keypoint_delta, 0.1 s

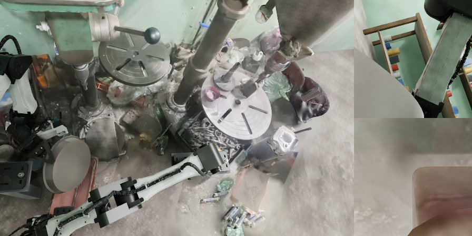R -163 1002 -2, -2 96 26, -5 -26 96, 5. L -204 777 161, 78 -19 -60, -27 -96 -5, 7. Camera 1100, 25 88 41, 96 -27 0

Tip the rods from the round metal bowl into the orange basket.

R512509506513494525512493514 L495492489484478494482464488
